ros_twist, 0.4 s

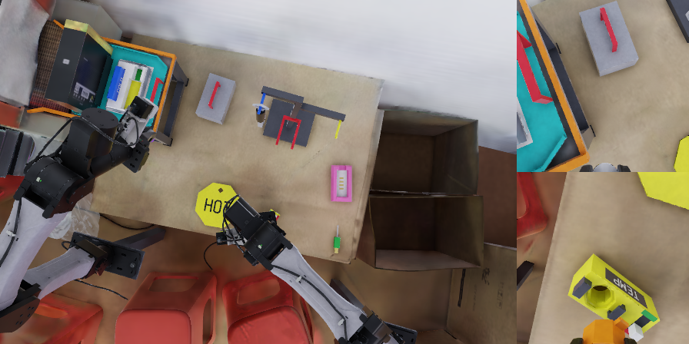R 202 -11 93, 0 0 -100, 92 39 0, 23. L 348 295 259, 53 -21 -82, -37 -93 0, 15. Camera 290 26 1010, 6 2 -100, 28 -96 0

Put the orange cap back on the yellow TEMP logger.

right_twist: {linear: {x: 0.047, y: -0.094, z: 0.051}, angular: {x: 0.98, y: 0.63, z: 0.00}}
right_gripper: {position: 0.001}
left_twist: {linear: {x: -0.066, y: -0.177, z: -0.069}, angular: {x: 0.04, y: -0.27, z: 0.24}}
left_gripper: {position: 0.000}
